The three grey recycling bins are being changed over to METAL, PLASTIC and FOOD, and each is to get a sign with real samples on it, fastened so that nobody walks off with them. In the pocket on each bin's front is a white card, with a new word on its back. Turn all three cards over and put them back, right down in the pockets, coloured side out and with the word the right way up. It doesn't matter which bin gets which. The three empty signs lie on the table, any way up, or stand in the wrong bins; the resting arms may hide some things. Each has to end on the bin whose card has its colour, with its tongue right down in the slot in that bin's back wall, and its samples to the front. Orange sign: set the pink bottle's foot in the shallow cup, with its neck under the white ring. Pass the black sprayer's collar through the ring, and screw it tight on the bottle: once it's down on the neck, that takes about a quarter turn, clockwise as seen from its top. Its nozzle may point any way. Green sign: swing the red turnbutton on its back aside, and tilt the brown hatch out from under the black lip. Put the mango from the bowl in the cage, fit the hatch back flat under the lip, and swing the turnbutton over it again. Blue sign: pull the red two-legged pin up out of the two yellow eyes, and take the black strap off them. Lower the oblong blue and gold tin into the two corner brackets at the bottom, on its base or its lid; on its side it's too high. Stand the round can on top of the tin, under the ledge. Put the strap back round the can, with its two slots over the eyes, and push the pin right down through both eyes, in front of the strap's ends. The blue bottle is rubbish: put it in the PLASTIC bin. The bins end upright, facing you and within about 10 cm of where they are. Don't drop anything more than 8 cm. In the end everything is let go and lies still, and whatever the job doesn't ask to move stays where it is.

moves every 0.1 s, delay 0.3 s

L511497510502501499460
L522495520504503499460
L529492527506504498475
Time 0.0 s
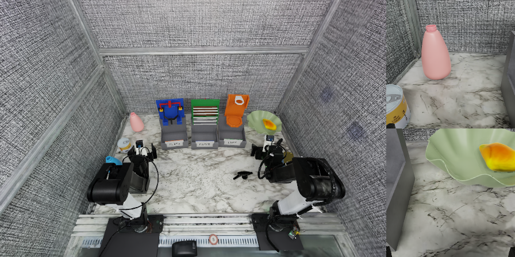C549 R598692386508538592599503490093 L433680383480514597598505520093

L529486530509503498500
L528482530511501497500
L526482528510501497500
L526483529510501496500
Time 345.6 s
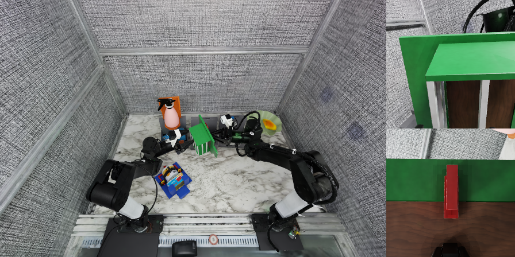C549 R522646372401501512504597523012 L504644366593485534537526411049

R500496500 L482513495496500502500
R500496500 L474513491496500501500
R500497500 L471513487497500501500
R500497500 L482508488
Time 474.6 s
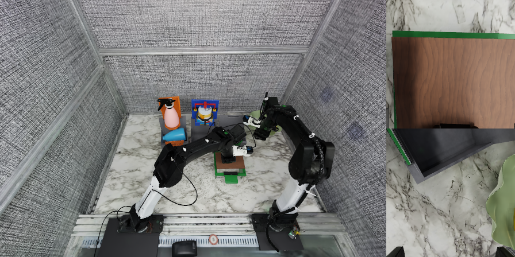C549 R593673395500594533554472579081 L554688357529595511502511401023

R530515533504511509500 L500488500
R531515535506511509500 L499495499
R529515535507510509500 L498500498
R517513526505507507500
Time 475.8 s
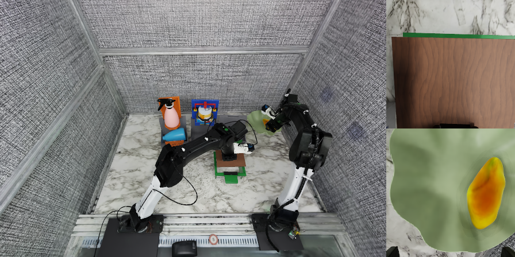C549 R619682417498590544579474556081 L553684357528596510502510401023

R516521520504506506500
R511519517504504505500
R510518519505504505500
R510518517504503505500
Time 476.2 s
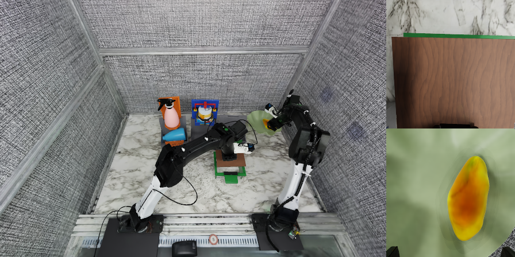C549 R625686423498588548584475549081 L553684357528596510502510401023

R509517515503503505500
R508515513503502504500
R506514512503502504500
R505514511502502504500
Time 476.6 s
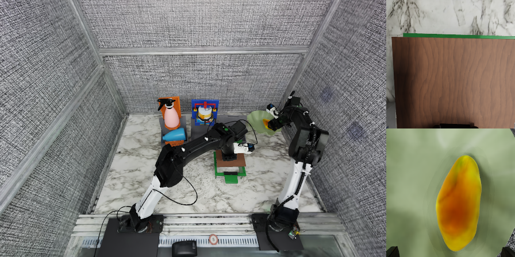C549 R628690426498587550586476545081 L553684357528596510502510401023

R505514511502502504500
R505515511502502503500
R504514508502501503500
R502512507501500503500
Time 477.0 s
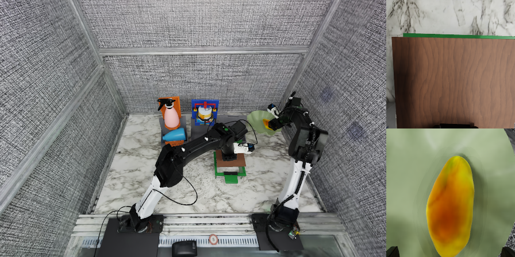C549 R630691428498586551587476543081 L553684357528596510502510401023

R502511505501500503500
R501511505
R500511504
R500511504
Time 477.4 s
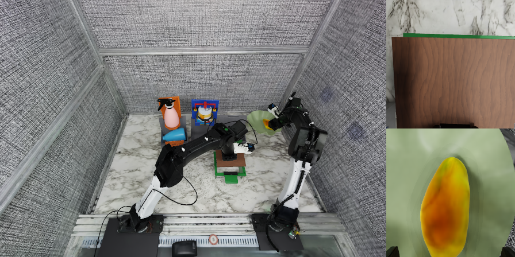C549 R631692429498585552588476542081 L553684357528596510502510401023

R500510503
R500506502
hold
hold
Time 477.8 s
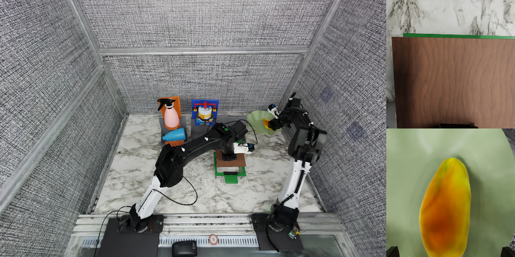C549 R631694430497585552588478542081 L553684357528596510502510401023

hold
hold
hold
R499507504
